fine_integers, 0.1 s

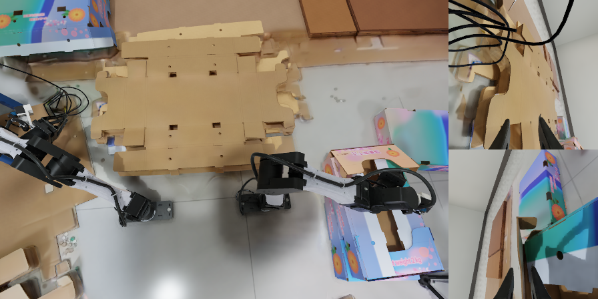R 19 -623 252, 49 -81 -33, -50 5 -86, 16. L 324 485 196, 78 -55 -28, -1 -47 88, 28. Camera -151 -29 1017, 36 -6 -93, -8 -100 3
1866,-62288,25150,-11537,22167,-17782,1628,32437,48500,19623,18915,5437,9226,2796

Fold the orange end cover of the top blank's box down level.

3014,-60463,28035,-13937,22009,-17491,1618,32432,48480,19605,18923,5437,9210,2928
